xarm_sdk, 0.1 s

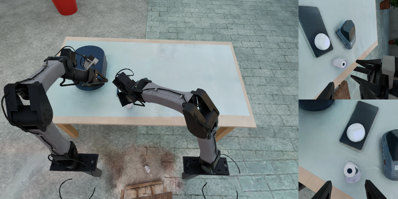R 307 82 110, 44 29 -85, 49 -87 -4, 53. L 359 198 169, 17 -81 -57, -19 -59 78, 40. Camera -132 -27 843, 51 -1 -86, 2 -100 2
right.set_servo_cartesian([307.5, 82.0, 110.0, -177.1, -31.4, 28.0])
right.set_gripper_position(488)
left.set_servo_cartesian([358.6, 197.5, 169.5, 126.0, -14.6, 1.5])
left.set_gripper_position(371)

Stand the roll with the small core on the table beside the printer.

right.set_servo_cartesian([303.1, 75.4, 92.4, -179.9, -28.6, 28.7])
right.set_gripper_position(481)
left.set_gripper_position(370)
